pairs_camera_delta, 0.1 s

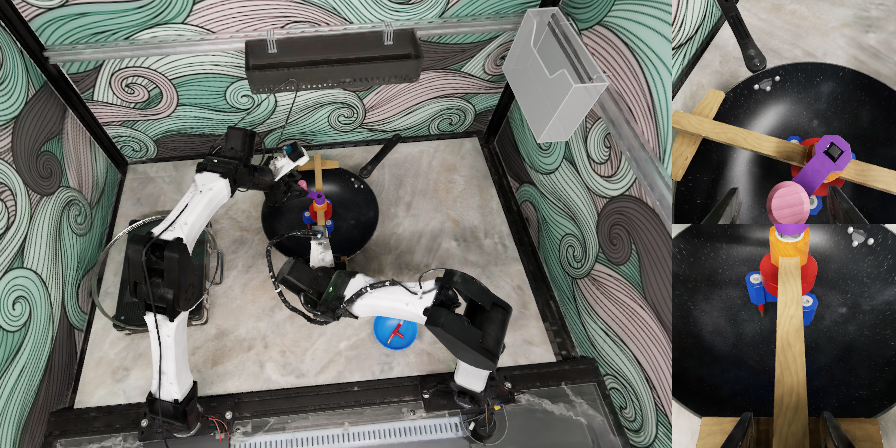R -31 82 949, -4 -36 93, 100 -8 2, 39. L -90 -96 986, 75 6 66, 36 80 -48, 51. Camera 968, -3 -52 -86

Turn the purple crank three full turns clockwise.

R: position x=+0 y=-1 z=+3 rotation rx=-0.4 ry=+0.2 rz=+0.5 grip=-1 | L: position x=+2 y=-2 z=+1 rotation rx=+0.3 ry=+0.2 rz=+0.0 grip=-1
